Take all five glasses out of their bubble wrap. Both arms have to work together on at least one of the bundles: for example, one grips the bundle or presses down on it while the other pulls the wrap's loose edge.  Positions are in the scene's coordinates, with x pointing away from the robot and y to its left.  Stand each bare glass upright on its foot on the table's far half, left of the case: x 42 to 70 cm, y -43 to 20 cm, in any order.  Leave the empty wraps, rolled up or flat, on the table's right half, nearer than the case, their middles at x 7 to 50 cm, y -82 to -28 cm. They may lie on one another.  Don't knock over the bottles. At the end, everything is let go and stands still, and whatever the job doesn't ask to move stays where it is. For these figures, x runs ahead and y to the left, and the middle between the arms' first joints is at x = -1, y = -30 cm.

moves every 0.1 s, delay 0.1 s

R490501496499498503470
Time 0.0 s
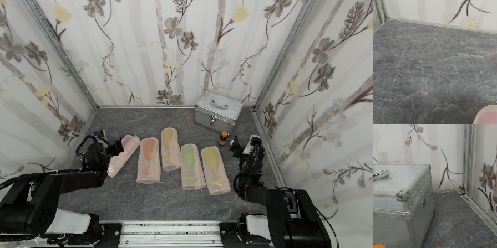C551 R571652351523501597597507477094 L401669358482534592598496521094

R481503491498496505470
R461505482495493511485
R448507475493491516500
R440512470490491521500
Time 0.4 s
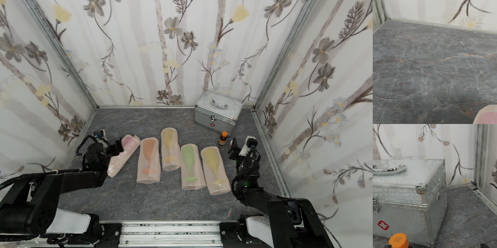C551 R562651348515503599598512485065 L401669358482534592598496521094

R442522468485492522500
R444530467482493522500
R445531467481494521500
R446524468483495522500
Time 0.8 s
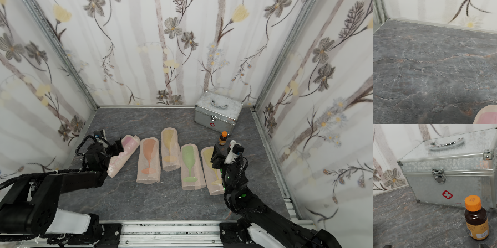C551 R538654337494514599595532502065 L401669358482534592598496521094

R445515470485496523500
R444508472487496525500
R442506473488496525500
R443505474489496525500
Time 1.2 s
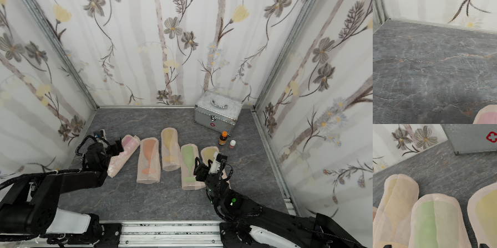C551 R516661326475528593586550508065 L401669358482534592598496521094

R442501475490496525500
R453496481492498523500
R462491487495500521500
R479487496498503517500
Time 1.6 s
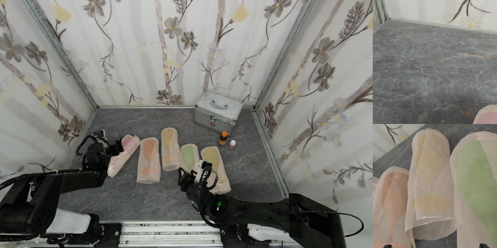C551 R498666316462535586576564508065 L401669358482534592598496521094

R489486500500504512500
R495486503501504509500
R496486503502503507500
R496487503502503506500
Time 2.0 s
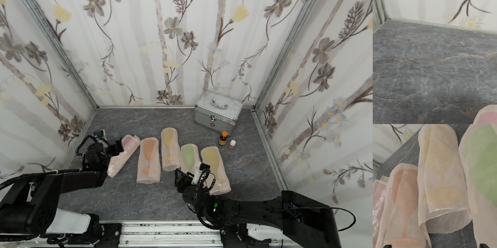C551 R495666315460534585571570506065 L401669358482534592598496521094

R496488503502502505500
R497490502501502504500
R498494501
R499498500
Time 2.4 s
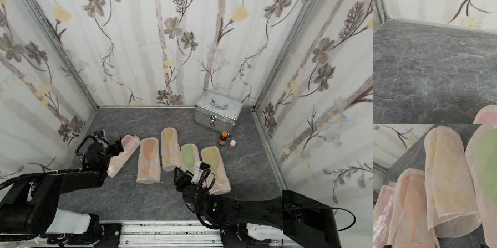C551 R494663316460531586568573505065 L401669358482534592598496521094

hold
hold
hold
R493507503
R486512506
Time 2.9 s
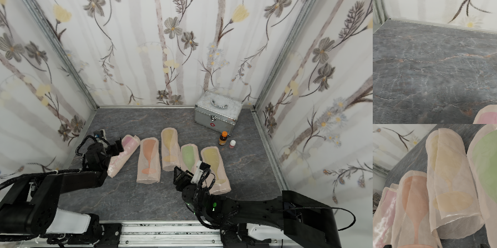C551 R494663316460530587567574505065 L401669358482534592598496521094

R472521512500499499500
R462524517
R463519517501498503500
R469512515502498505500
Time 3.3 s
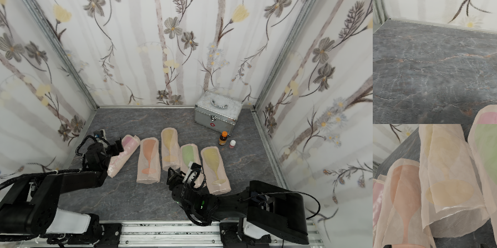C551 R485672319462534586571570504065 L401669358482534592598496521094

R483502510502498505500
R491499505502498503500
R496497502501498502500
R498498502
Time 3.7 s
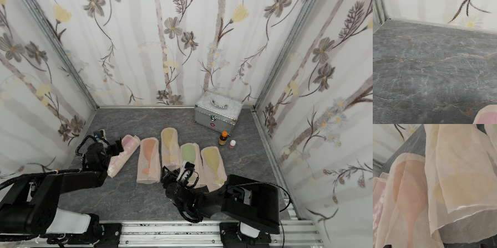C551 R480674321460531586568573505065 L401669358482534592598496521094

R494505507
R489510512
R484514518
R482516520
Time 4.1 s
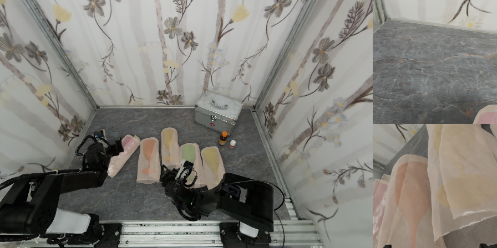C551 R478675323460530586567574505065 L401669358482534592598496521094

R483513520
R484511519
R486510518
R486510518
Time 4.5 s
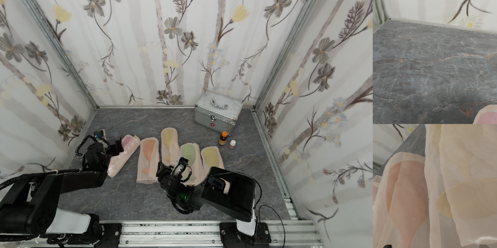C551 R472680330460531586568574505065 L401669358482534592598496521094

R488511517
R489511516
R493509510
R496506505
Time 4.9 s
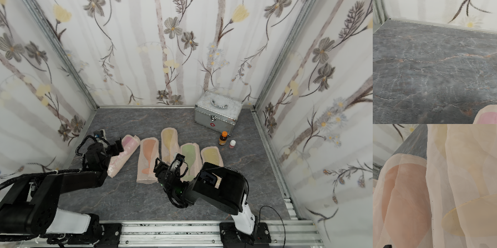C551 R469682335460530586567574505065 L401669358482534592598496521094

R498504501500498499460
R499503500500498499460
R498502500500498499460
R498502500500498498475
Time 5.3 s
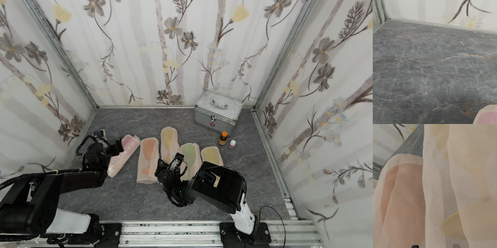C551 R468682337459530586567574506020 L401669358482534592598496521094

R498502501500499498486
R499503500
R499503500
R500504499
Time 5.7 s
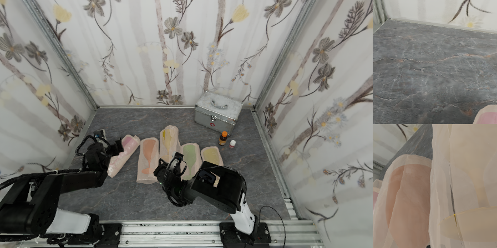C551 R467681337459529586567574507005 L401669358482534592598496521094

R497494496499500494497
R495485494499500490497
R493470490499502485497
R491456486500502482497
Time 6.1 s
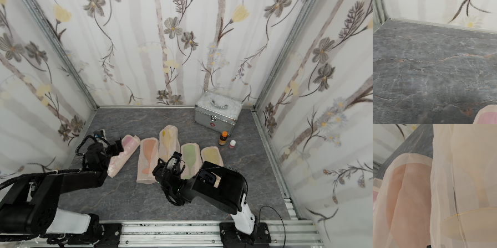C551 R465680337460532586570571506004 L401669358482534592598496521094

R491448485500503480497
R494451485500504477497
R501458486499505474497
R505463486499505473497
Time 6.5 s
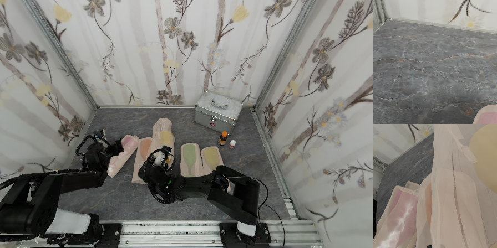C551 R458663334464534587576564507004 L401669358482534592598496521094

R509459487499504474497
R512452488499504476497
R515442491500503479497
R517436493501503482497
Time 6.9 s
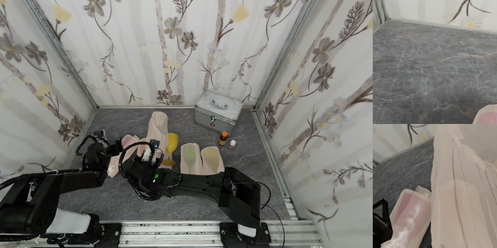C551 R454647331474540588588547504004 L401669358482534592598496521094

R520435494501503484497
R521435494501502484497
R520448494500502484497
R518464495500502484497
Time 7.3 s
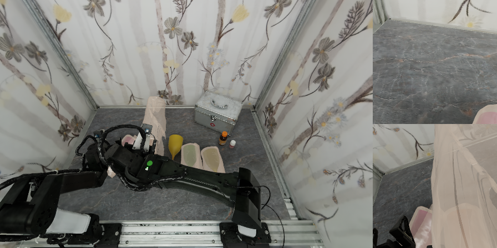C551 R454623331478540589591542504004 L401669358482534592598496521094

R515492495499502484497
R511512496498501484497
R509518496498501486497
R507512497499501490497
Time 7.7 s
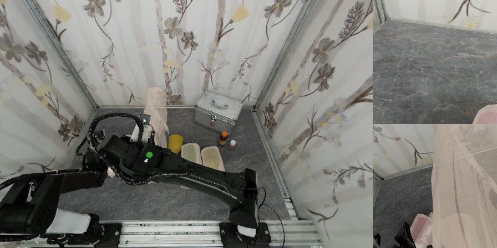C551 R456615330481541589593536503004 L401669358482534592598496521094

R506506497500501493497
R505503498501501495497
R504502499501501497497
R503501500
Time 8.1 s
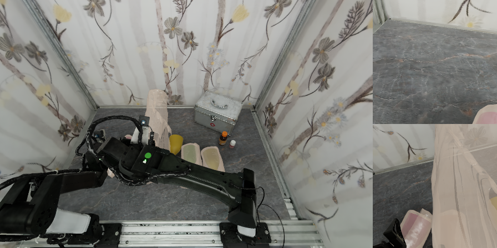C551 R457617329483543589595531503004 L401669358482534592598496521094

R502502500
R501502500
hold
hold
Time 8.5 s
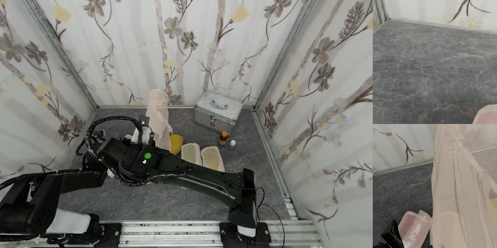C551 R458617329485543589595530502004 L401669358482534592598496521094

hold
R500502500
R500502500
hold
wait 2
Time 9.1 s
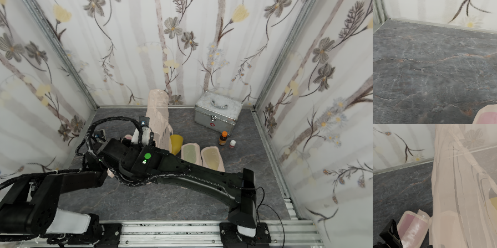C551 R458617329485543589596529502004 L401669358482534592598496521094

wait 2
R511498499500501499497 L505493500497501499500
R522497499500502498497 L510485501494502499500
R547492497500505497497 L517473502491504498500
R568481497501508498497 L521465503489504498500
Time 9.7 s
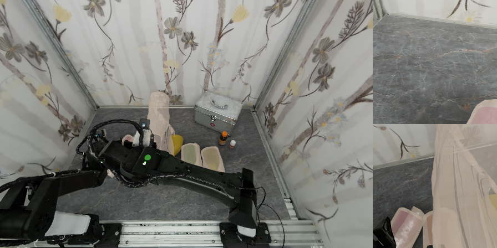C551 R460621329487545589597525502004 L402667358483538591598497519094

R584473497503510498497 L527470500484505497500
R591471499504512498497 L531480496478505497500
R591478499503513496497 L539490492473506497500
R588484498502513494497 L545493490470506498500
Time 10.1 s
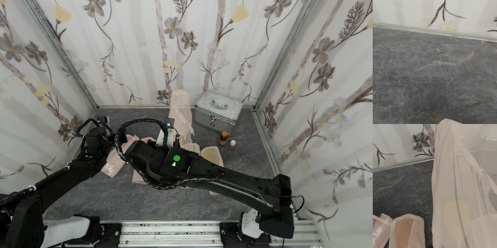C551 R483616327495544590598521495004 L413653363491545589599495512094

R587489496501514492497 L554501490468507498500
R588491494500515491497 L559512490466506498500
R589491490499516489497 L563522488464506499500
R591492487499517488497 L564523486464506499500
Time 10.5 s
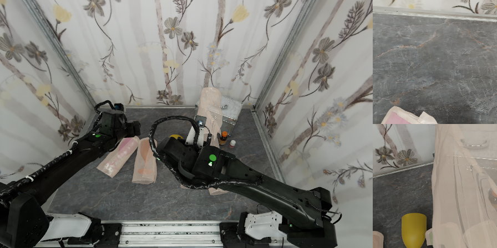C551 R509612326510543590597514483004 L434647365503565576600492502094

R591494484498519485497 L564521486465506499500
R592496481497521483497 L563520486467506498500
R591497479497523482497 L559527485467506499500
R592497477496523481497 L556533483467506499500
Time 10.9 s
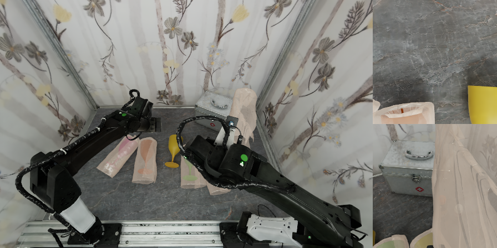C551 R535610323532542585593502464004 L458650367512584554599489495094

R587501475496522481497 L550542482468506499500
R581504474496521482497 L546547482469506499500
R562520476495517485497 L533543481474505500500
R546533478495514488497 L524536482479504501500
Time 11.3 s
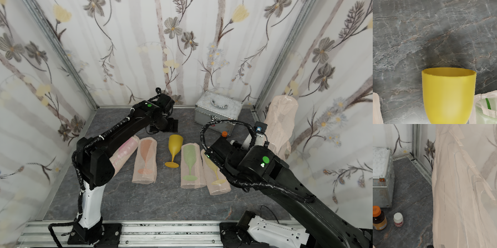C551 R561613317557538573581486444004 L477662367519594529598484490094

R526552482495511493497 L510521482485502501500
R515562484496510497497 L502508487490501501500
R507564487500511503497 L497502489494500501500
R504562490503513507497 L497501492495500502500
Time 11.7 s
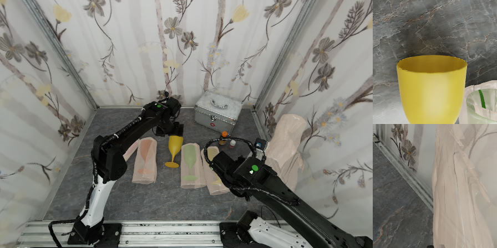C551 R570631311569538562572471437004 L482668365520597517598482490094

R500554496507516514497 L497503493496500502500
R498549500509518518497 L496503493496500502500
R497544503512521522497 L497505495497499502500
R498544504512523524497 L498504496
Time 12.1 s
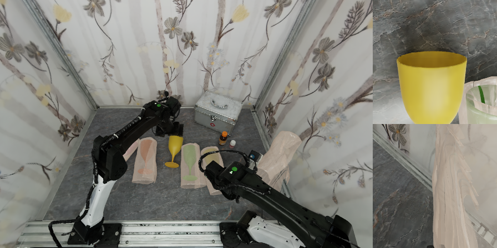C551 R570649310574541554565478428004 L482668364519597515598482490094

R497545505512523524497 L499503498
R496546505512523524497 L499502499
R496540504510520522497
R496534503509518519497
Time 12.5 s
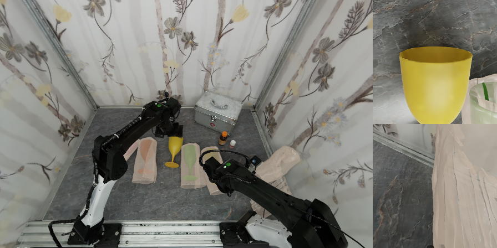C551 R569662312575551542551497414004 L481669363518597513598483491094

R497521501506512514497
R498512499503508509497
R500506497501505505497
R502503495499504503497
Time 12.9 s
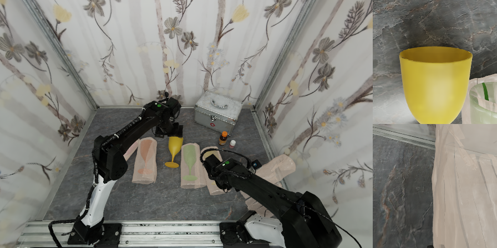C551 R568668314572557539541509409004 L481669363518597513598483491094

R501503494498503502533
R500502493498503501533
R500501494498502500522
R502500494498502499500
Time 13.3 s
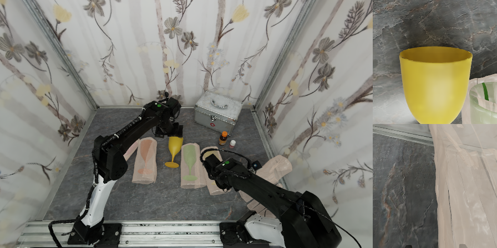C551 R568669314571559538539512409035 L481669363518597513598483491094

R502499494
R502499495
R501499495497500499500
R501499496497500499500
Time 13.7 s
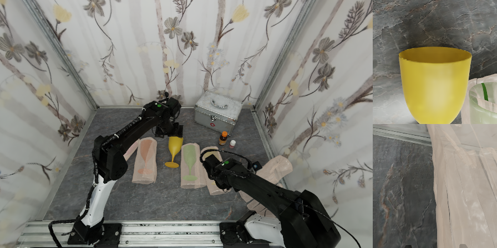C551 R568669313572559537538512408035 L481669363518597514598483491094

R500499497
hold
hold
hold
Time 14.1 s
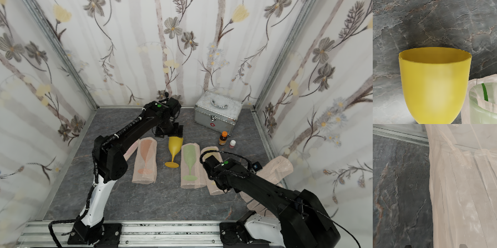C551 R568669312573559536538509408035 L481669363518597514598483491094

R499499502
R499499502
hold
hold
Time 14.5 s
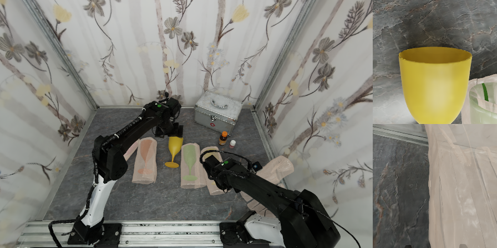C551 R568669312573559536538509408035 L481669363518597514598483491094

hold
hold
hold
hold
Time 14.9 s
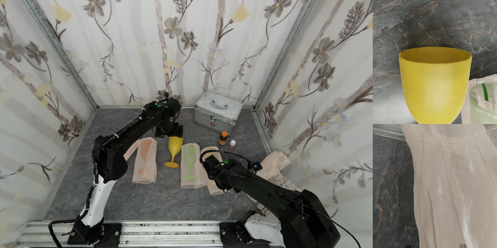C551 R568669312573559536538509408035 L481669363518597514598483491094

hold
R491494497498497501500 L502508500498501501500
R482489494496494502500 L503517501497502503500
R471481489494489502500 L505533501494503505500
